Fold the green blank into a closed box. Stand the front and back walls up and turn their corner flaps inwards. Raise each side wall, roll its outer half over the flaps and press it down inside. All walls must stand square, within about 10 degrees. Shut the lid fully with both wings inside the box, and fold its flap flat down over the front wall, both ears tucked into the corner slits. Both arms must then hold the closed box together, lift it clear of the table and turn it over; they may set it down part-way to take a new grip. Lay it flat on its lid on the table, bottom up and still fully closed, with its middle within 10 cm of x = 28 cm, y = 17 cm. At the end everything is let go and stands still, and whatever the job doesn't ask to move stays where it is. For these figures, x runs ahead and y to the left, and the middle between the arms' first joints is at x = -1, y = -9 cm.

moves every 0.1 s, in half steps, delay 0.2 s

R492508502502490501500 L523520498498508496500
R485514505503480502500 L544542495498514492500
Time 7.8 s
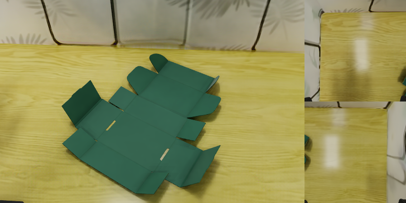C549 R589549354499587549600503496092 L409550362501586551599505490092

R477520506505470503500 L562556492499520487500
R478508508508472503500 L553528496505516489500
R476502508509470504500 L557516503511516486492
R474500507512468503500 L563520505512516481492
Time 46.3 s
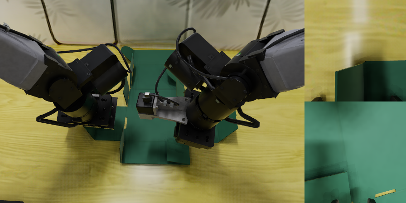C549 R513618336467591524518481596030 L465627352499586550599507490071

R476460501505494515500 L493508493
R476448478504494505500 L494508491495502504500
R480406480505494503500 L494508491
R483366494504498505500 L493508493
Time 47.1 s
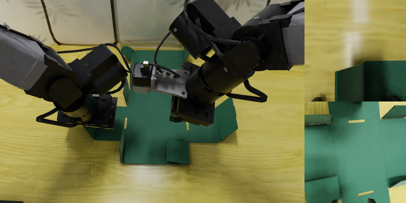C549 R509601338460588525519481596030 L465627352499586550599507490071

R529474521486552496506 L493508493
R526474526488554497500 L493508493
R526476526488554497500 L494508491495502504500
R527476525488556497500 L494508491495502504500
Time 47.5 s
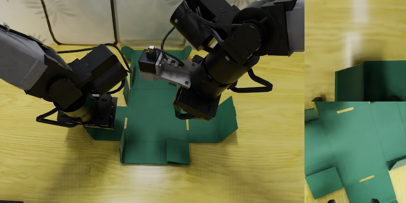C549 R514601340468591526539488591038 L465627352499586550599507490071

R527474525488556497505 L493508493495502504500
R527474525488556497505 L493508493495502504500
R528474523489556495506 L493508493
R529476521487554494500 L493508493
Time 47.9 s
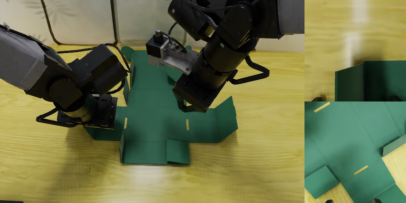C549 R517599344476594526560493580043 L465627352499586550599507490071

R520484527489556495500 L494508491
R512494534489556498500 L494508491
R505500537491556499500 L493508493
R503500540493556500500 L493508493
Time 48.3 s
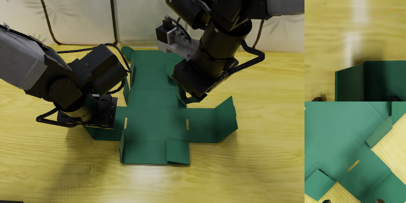C549 R520599349484596525577497563046 L465627352499586550599507490071

R501498543494558501500 L494508491
R499498542496558502500 L494508491
R499498542494558501500 L493508493
R500500540494558501500 L493508493
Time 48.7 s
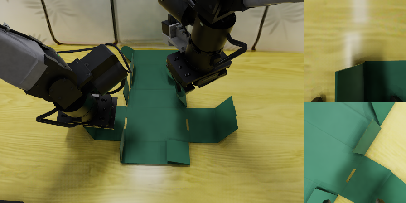C549 R519602355489597523591500542046 L465627352499586550599507490071

R500498540496554500500 L493508493
R504496534496548500500 L494508491
R504494527497542498500 L493508493
R508490517498532496500 L493508493
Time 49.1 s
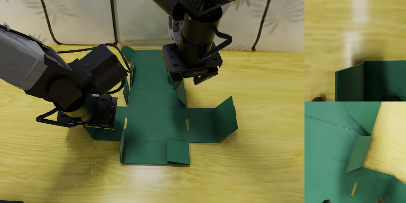C549 R518605362493597522598503519046 L465627352499586550599507490071

R506490513498526496500 L494508491
R507492514498526496500 L494508491
R507492519498526496500 L494508491
R507494519498528496500 L493508493
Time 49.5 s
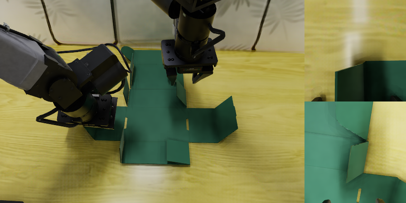C549 R518606364495598521600504506046 L465627352499586550599507490071

R506494516498526496500 L493508493495502504500
R506490509498520496500 L494508491
R508488505499514494500 L494508491
R508486503499510494500 L493508493
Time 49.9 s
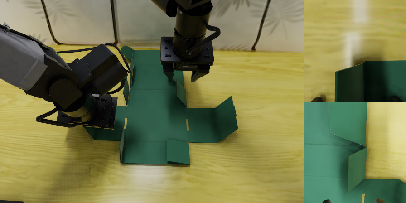C549 R518607366496598520600505497046 L465627352499586550599507490071

R508486503499508494500 L493508493
R509488501499506494500 L494508491
R509488501499506494500 L494508491
R509490501500506496500 L493508493495500504500
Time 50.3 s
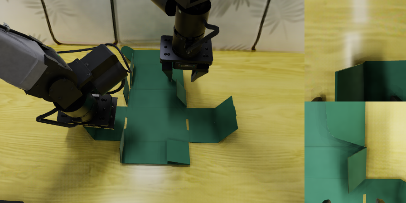C549 R518607367497598519600504495046 L465627352499586550599507490071

R507494500 L493508493
R506498499 L494508491
R503500499 L493508493
L493508493
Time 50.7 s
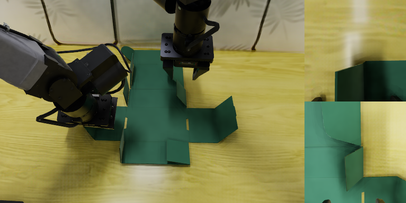C549 R519606367499598519600502493046 L465627352499586550599507490071

L493508493
L493508493
R498516506500496500500 L493508493
R497534512 L493508493
R495550516500494500500 L493508493
R494562517502492501500 L493508493
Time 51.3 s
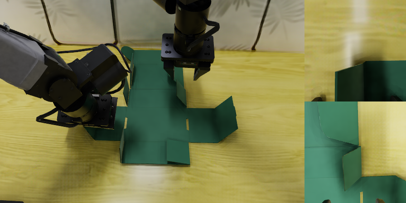C549 R519607367500598518600501492046 L465627352499586550599507490071

R495560511503492502500 L494508491
R498556506503492502500 L494508491
R498552506503494502500 L493508493
R498550506503494502500 L493508493
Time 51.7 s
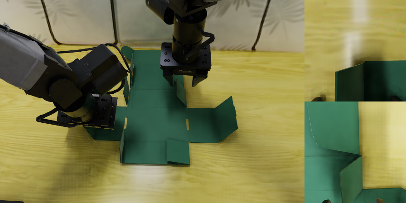C549 R519615368501598518600501493046 L465627352499586550599507490071

R511540505502494501500 L493508493
R523528501502494501500 L493508493
R529514500502494501500 L493508493
R527504498502494504500 L493508493
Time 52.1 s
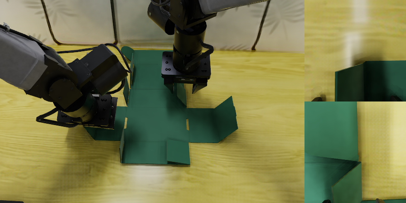C549 R521620368501598518600500493046 L465627352499586550599507490071

R522490500504492505500 L493508493
R519482500506492506500 L494508491
R513474501507492507500 L493508493
R509472501507492507500 L493508493
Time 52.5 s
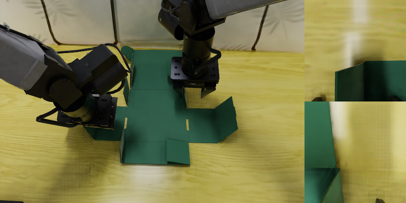C549 R527622368503599516600498492046 L465627352499586550599507490071

R509474501507494507500 L493508493
R511478498507494507500 L493508493
R512480496506494506500 L493508493
R509480497507494507500 L494508491
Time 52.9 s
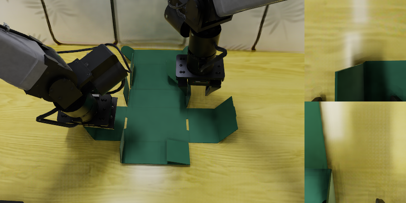C549 R529621369503599517600499492046 L465627352499586550599507490071

R491472499507492507500 L493508493
R477464499507492507500 L493508493
R468448494512492508500 L493508493
R464430489516494508500 L493508493
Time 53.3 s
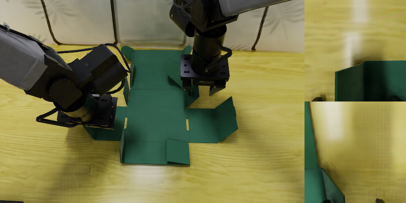C549 R530620369502599517600499492046 L465627352499586550599507490071

R461416480520494506500 L493508493
R462410478523496505500 L493508493
R469430456526498500514 L494508491
R475450436528498497514 L494508491
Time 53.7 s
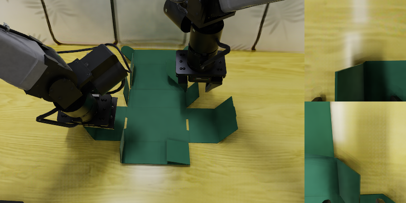C549 R525612366501597524600500495049 L465627352499586550599507490071

R479470415529498492507 L493508493
R487482435525500495500 L493508493
R487486442528504494511 L494508491
R485484443531504496511 L494508491
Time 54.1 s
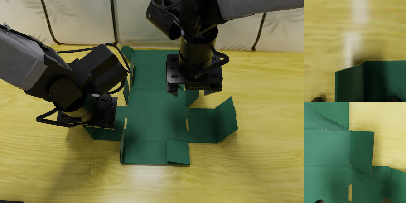C549 R521609354505595532600495499060 L465627352499586550599507490071

R483482427535504494505 L493508493
R484480444530502498500 L493508493
R489498457524506499500 L493508493
R496514466518508497500 L493508493
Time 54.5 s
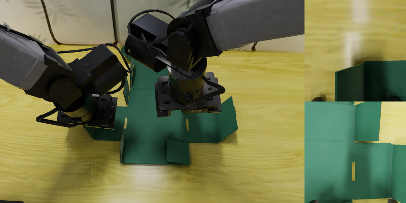C549 R517608342509590543599489501070 L465627352499586550599507490071

R498526463515506495500 L493508493
R493522470510502495500 L494508491
R497528475509502494500 L493508493
R502528478507502493500 L493508493
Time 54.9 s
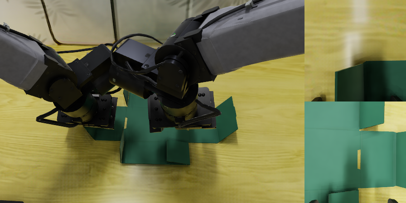C549 R516610337512587548599487498070 L465627352499586550599507490071

R502528475506500494500 L493508493
R501526477506500494500 L494508491
R503524481504500493500 L493508493
R503522481504500493500 L493508493
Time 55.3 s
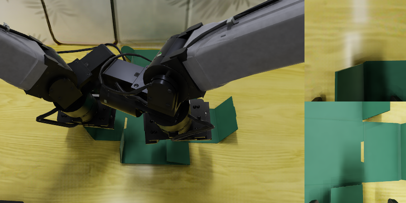C549 R515613334515585550599485496070 L465627352499586550599507490071

R503520481503498495500 L493508493
R503518481505498496500 L494508491
R505516484503498495500 L494508491
R508516488503498495500 L493508493
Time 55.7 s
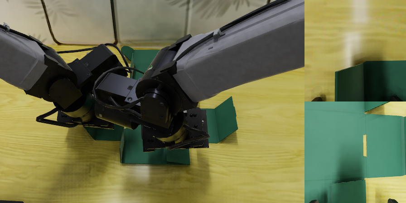C549 R514615332516585550599484496070 L465627352499586550599507490071

R508514491503498495500 L493508493
R510510492503498495500 L493508493
R508510491 L493508493
R508510491 L494508491
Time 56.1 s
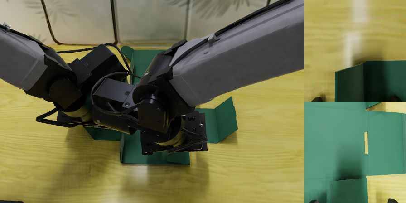C549 R514615332517585550598483495070 L465627352499586550599507490071

R508508491 L494508491
R509508494 L493508493
R507506497 L493508493
L494508491
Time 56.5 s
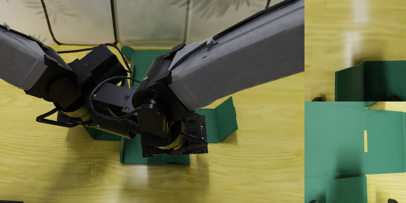C549 R514616331518584551598481496070 L465627352499586550599507490071

L493508493
L493508493
L494508491
L493508493
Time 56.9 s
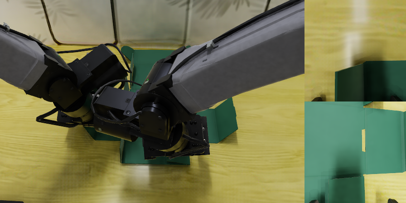C549 R515616331518584552598481496070 L465627352499586550599507490071

L493508493
R503516499 L493508493
R504534500 L493508493
R507538500 L493508493
R504532500 L494508491
R502516504 L494508491
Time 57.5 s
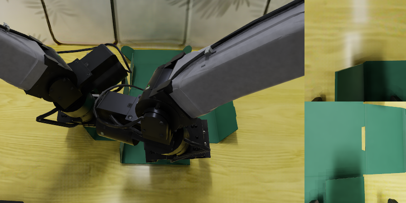C549 R516621330520584551598479496070 L465627352499586550599507490071

R504506505 L493508493
R511502505 L493508493
R517500504 L493508493
R516492501 L494508491
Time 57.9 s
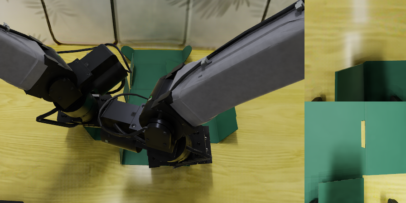C549 R517623330518583552598481496070 L465627352499586550599507490071

R516482501 L493508493
R523472501 L493508493
R528462501 L494508491
R535456501 L493508493
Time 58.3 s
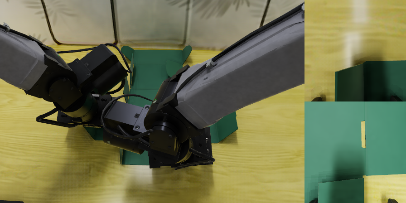C549 R517622330517583553598483496070 L465627352499586551599507490071

R542456501 L493508493
R546462499496498495500 L494508491
R549468498496498495500 L494508491
R549474498496498495500 L494508491
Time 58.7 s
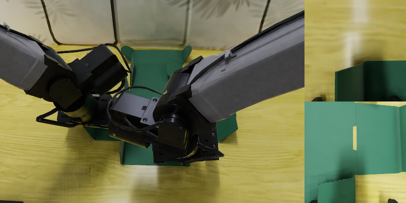C549 R520618330516583553599484496070 L465627352499586551599507490071

R546476499496498495500 L493508493
R540480500 L493508493
R538480500 L494508491
R533484500 L494508491
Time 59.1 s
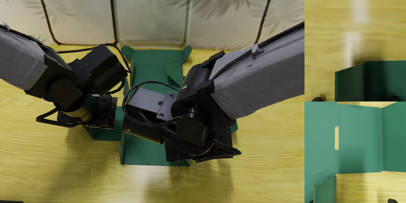C549 R526616330517583553598482496070 L465627352499586551599507490071

R531484501 L493508493
R507482497 L493508493
R485478493 L494508491495502504500
R469448489495500508500 L494508491
